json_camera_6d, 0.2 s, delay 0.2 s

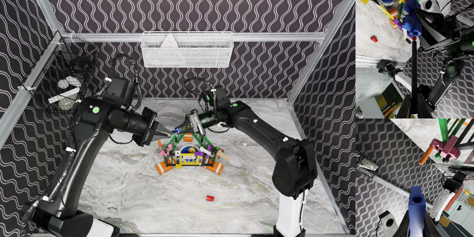R 4 44 786, -92 36 18, 36 93 -5, 16. L -33 45 645, 77 28 58, 40 -91 -9, 11. Camera 891, -1 -63 -78
{"right": {"position": [0.004, 0.044, 0.786], "rotation": [0.181, -0.020, 0.983, 0.357, 0.933, -0.047], "gripper": 0.016}, "left": {"position": [-0.033, 0.045, 0.645], "rotation": [-0.500, -0.296, 0.814, 0.402, -0.912, -0.085], "gripper": 0.011}}

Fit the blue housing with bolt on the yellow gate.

{"right": {"position": [0.004, 0.044, 0.785], "rotation": [0.180, -0.019, 0.984, 0.357, 0.933, -0.047], "gripper": 0.001}, "left": {"position": [-0.031, 0.041, 0.657], "rotation": [-0.504, -0.302, 0.809, 0.395, -0.914, -0.095], "gripper": 0.001}}
